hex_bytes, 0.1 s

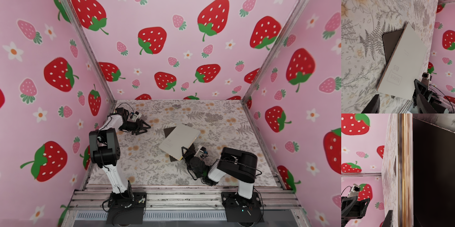R 79 831 380, -41 28 87, 24 95 -19, 20. L -159 761 493, 81 56 18, 56 -83 4, 48. Camera 887, -1 77 63, 100 1 0

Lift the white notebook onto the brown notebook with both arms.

8008008008008008005F28008008008008008007F4
